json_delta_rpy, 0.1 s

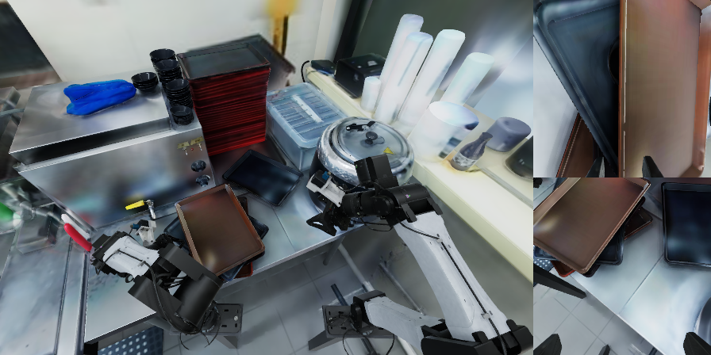R 219 -80 293, 32 62 -72, 89 -46 -1, 86. L 184 336 121, 59 -35 -73, 39 -66 64, 29. Camera -122 64 829, 65 -1 -76, 1 -100 2

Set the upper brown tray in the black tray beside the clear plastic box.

{"right": {"grip": 0.92}, "left": {"grip": 0.32}}
